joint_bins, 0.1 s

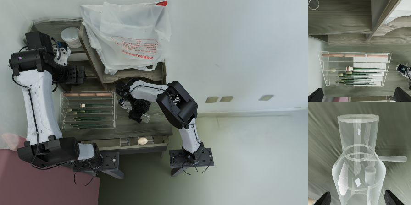R joints 48 113 79 -65 2 -13, 219 6 34, -7 -14 -99, 88 -48 1, 72. L joints 13 78 98 -84 7 11, 279 274 300, 45 -1 -89, 0 -100 1, 95. Camera -148 -31 858, 48 -3 -88, -4 -100 1

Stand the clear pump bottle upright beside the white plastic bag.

128 128 127 129 128 128 191 128 128 128 128 128 128 255
